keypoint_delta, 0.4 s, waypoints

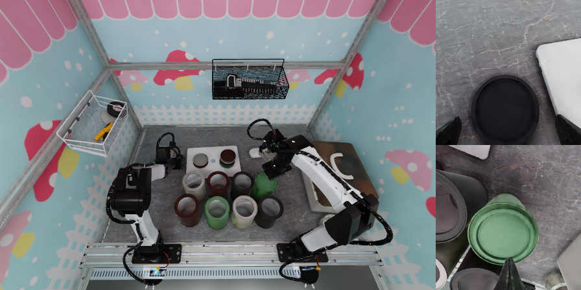R 228 687 381, -4 99 11, 91 -1 42, 0. L -241 846 569, 8 71 70, 99 -1 -11, 99. Camera 878, 0 78 63, 100 0 0

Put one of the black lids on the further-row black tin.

L495491504505493506496492507
